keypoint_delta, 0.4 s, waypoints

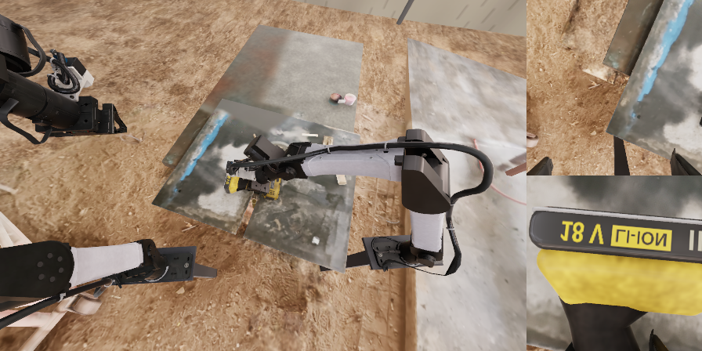R -37 584 297, -51 84 16, 9 -14 99, 44. L -361 332 301, -3 91 42, 100 -1 9, 82. Camera 648, 2 87 49, 100 -2 0

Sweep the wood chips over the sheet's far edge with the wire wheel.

R506467503496491537488503452 L500500500504500501495500500
